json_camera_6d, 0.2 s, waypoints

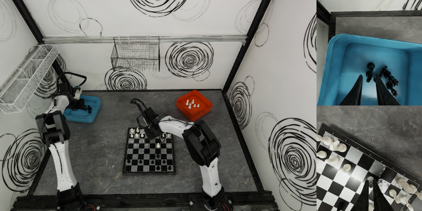R -33 169 968, -18 38 91, 86 -39 33, 8. L -521 2 1107, -1 17 99, 100 0 1, 28. Camera 896, 0 -64 -77
{"right": {"position": [-0.033, 0.169, 0.968], "rotation": [-0.479, -0.840, 0.254, 0.859, -0.390, 0.331], "gripper": 0.008}, "left": {"position": [-0.521, 0.002, 1.107], "rotation": [-0.004, -0.986, 0.169, 1.000, -0.002, 0.007], "gripper": 0.028}}

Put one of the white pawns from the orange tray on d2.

{"right": {"position": [-0.032, 0.171, 0.968], "rotation": [-0.480, -0.838, 0.258, 0.859, -0.390, 0.331], "gripper": 0.004}, "left": {"position": [-0.521, 0.004, 1.109], "rotation": [0.001, -0.985, 0.170, 1.000, 0.002, 0.004], "gripper": 0.029}}
